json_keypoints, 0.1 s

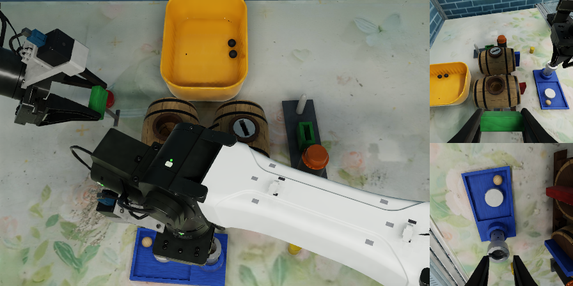R 186 41 122, 6 3 -100, 98 -20 5, 28. L 343 169 221, -1 -85 -53, -99 7 -8, 44. Camera 11 4 730, 46 0 -89, 0 -100 0
{"right": {"points": [178.7, 37.3, 242.0, 162.4, 45.6, 121.0, 209.1, 35.9, 123.5]}, "left": {"points": [344.8, 271.5, 284.5, 311.4, 171.7, 218.6, 374.7, 167.3, 223.8]}}

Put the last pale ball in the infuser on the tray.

{"right": {"points": [181.0, 87.5, 203.6, 176.4, 107.9, 83.0, 218.0, 84.7, 87.0]}, "left": {"points": [344.6, 271.7, 284.6, 332.9, 170.5, 220.5, 352.8, 169.1, 222.2]}}
